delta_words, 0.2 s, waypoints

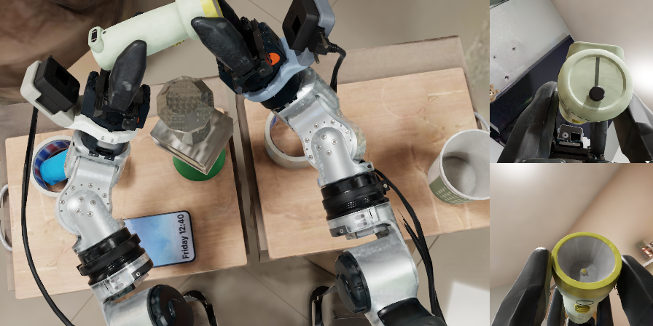R -40 515 269, -60 -72 35, -14 52 84, 45. L -98 531 251, 36 -73 58, 10 -59 -80, 36. Camera 920, 0 97 24, 100 0 0

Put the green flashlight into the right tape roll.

R right 1 down 1 away 1 tipaway 0 close 45 L down 1 tipaway 0 open 39
